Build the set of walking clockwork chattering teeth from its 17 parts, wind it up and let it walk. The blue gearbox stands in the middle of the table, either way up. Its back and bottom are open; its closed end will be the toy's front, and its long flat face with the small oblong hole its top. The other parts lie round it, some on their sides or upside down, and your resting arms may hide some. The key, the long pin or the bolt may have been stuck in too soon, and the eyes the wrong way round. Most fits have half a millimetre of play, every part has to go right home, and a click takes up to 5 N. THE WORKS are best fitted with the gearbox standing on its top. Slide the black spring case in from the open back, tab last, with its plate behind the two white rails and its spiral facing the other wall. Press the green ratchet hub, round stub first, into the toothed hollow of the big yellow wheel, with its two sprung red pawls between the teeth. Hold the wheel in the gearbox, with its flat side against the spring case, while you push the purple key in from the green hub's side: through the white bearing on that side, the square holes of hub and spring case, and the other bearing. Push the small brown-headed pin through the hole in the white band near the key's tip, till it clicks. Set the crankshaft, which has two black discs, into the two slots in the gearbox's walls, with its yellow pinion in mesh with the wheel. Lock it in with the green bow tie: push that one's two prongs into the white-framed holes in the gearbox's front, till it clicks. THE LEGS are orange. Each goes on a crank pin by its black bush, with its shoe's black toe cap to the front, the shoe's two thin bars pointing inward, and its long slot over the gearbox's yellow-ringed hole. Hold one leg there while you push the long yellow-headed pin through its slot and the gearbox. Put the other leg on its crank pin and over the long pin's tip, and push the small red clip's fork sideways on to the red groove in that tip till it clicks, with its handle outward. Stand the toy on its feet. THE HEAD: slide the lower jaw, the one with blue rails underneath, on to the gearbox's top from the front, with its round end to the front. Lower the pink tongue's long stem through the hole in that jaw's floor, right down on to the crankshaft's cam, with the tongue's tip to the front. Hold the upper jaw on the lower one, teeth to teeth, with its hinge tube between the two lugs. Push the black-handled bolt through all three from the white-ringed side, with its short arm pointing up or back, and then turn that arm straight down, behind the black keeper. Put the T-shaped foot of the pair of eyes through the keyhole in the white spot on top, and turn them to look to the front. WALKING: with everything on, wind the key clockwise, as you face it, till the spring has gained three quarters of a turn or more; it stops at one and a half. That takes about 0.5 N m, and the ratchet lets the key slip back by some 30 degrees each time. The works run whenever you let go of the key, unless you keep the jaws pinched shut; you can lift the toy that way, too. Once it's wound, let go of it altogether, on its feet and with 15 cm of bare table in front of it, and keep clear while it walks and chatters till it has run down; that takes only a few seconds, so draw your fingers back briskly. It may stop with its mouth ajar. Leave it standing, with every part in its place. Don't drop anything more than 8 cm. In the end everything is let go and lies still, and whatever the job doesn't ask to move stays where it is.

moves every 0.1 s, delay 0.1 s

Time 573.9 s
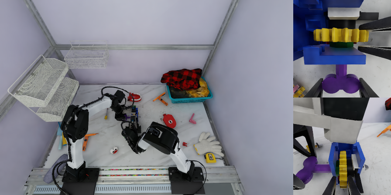C552 R478712362495527596600501505018 L462714366528596501505499400054

hold
R500498490
R501495480
R505494473499500500500
R510493471497501500500
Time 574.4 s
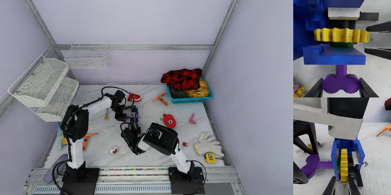C552 R477712359495527596600500505018 L462714366528596501505499400054

R524498479492503500500
R538504488488506500500
R549511494484508499500
R553517497480508498500
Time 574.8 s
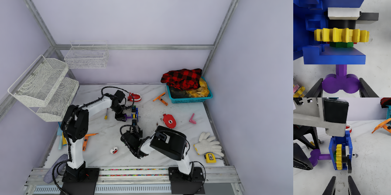C552 R482708352496532595600504503018 L462714366528596501505499400054

R545520497481506498500
R544523494479505498500
R545525492478505498500
R541524492479504497500
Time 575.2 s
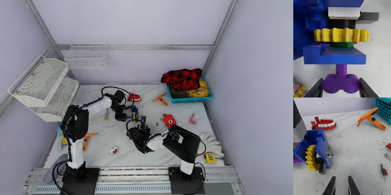C552 R496709353504545589600505493018 L462714366527596501505499400054

R541522492480504498500
R537521491481503498500
R534521490482502498500
R529518491484502498500
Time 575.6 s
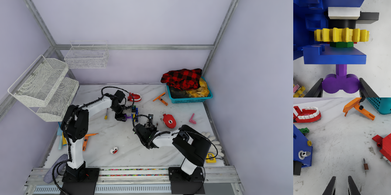C552 R507711353509558581599505486018 L462714366527596501505499400054

R519516490488500498500
R517515490489500498500
R516514491490500499500
R516513493490501499500
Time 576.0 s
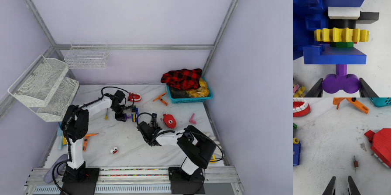C552 R512713352511565575599503484018 L462714366527596501505499400054

R516512493491501499500
R514511493491500499500
R514510493492500499500
R514510493492500499500
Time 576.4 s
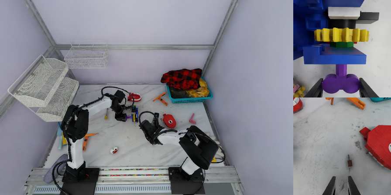C552 R516714352512569571598503481018 L462714366527596501505499400054

R512510493493500499500
R509511492494499498500
R507510493495499498500
R506509493495499498500
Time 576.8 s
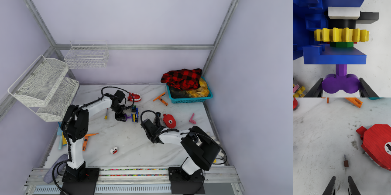C552 R518714352512571570598503480018 L462714366527596501505499400054

R505509494495499499500
R505509494496499499500
R504507495497499499500
R503505496
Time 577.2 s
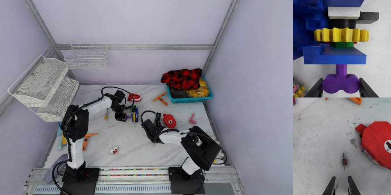C552 R519716351513572568598502480018 L462714366527596501505499400054

hold
hold
hold
hold
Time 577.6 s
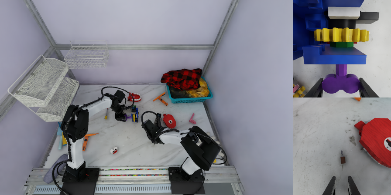C552 R519716350512573567598501481018 L462714366527596501505499400054

R500499502496499500522
R501499504491498501522
R500497506486497502512
R496494509483496503500
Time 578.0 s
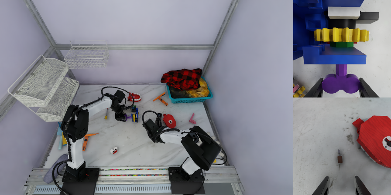C552 R521717350513577563598499480040 L462714366527596501505499400054

R494495508479494503500
R496500505476493503500
R498506501473493502500
R499509497472492501500
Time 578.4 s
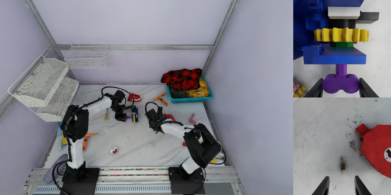C552 R521713356508586550598502482040 L462714366527596501505499400054

R498508496472492501500
R498506496472492502500
R498506494478494501500
R499506492478494501500
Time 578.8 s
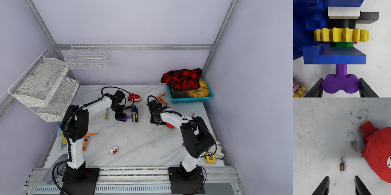C552 R521713359503596529599501486040 L462714366527596501505499400054

R499505492477494501500
R498504496477494502500
R500503497479495502500
R500504491483496501500
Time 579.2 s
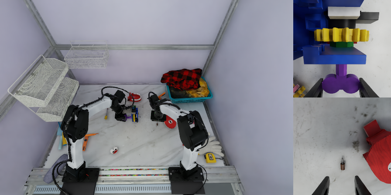C552 R521713360500599512599501490040 L462714366527596501505499400054

R499505488488497500500
R499505488491498500500
R499505492494498500500
R498504495495499500500
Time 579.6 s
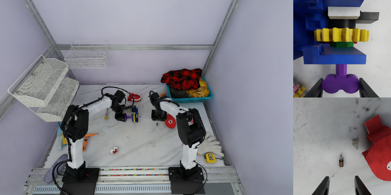C552 R522713359499600504600501492040 L462714366527596501505499400054

R498504496496499500500
R498504497497499500500
R499502499
hold
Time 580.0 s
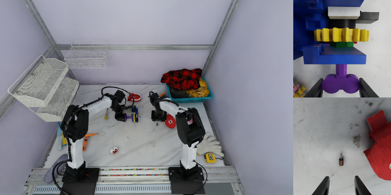C552 R522714358499600500600501493040 L462714366527596501505499400054

hold
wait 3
R499509499
R499516499
R499517499
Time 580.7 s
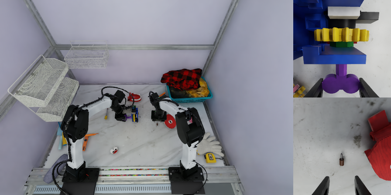C552 R521715358499600500600501493040 L462714366527596501505499400054

R500520497
R500519498
R499518498
R499516498
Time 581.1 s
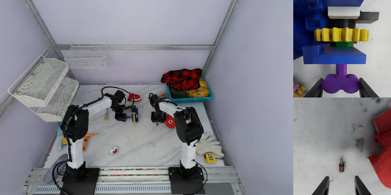C552 R521719358499600500600501493040 L462714366527596501505499400054

R499515498
R499514498
R500514498
R500513497
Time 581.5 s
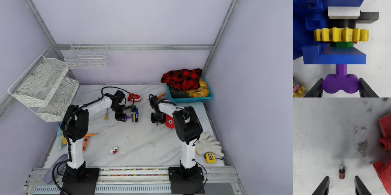C552 R521722358499600500600501493040 L462714366527596501505499400054

R500511497
R500508497
R500506497
R500506496
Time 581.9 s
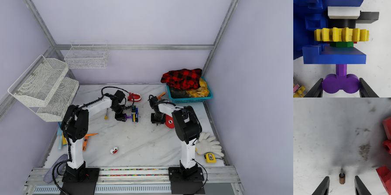C552 R521724358499600500600501493040 L462714366527596501505499400054

R501506496
R501506496
R500504496
R500502498
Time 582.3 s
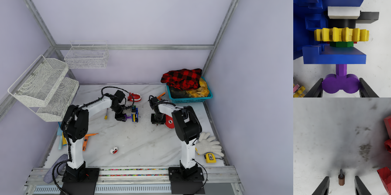C552 R521725358499600500600501493040 L462714366527596501505499400054

hold
hold
R500500500499500500461
R500500500499500500461
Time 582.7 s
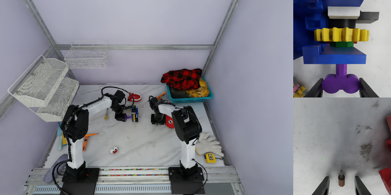C552 R521725358499600500600501493029 L462714366527596501505499400054

R500500500499500500482
R500500500500500500493
R500500500500500500493
R500500500500500500493
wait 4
R500492500
R500483500
R499480501500498500493
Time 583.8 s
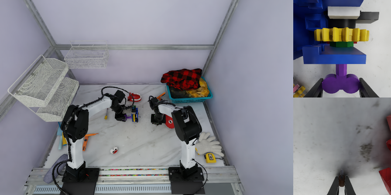C552 R521725357499600499600501493009 L462714366527596501505499400054

R497477504501497500493
R495484506502495501493
R494492506502494501493
R495496505502494501493
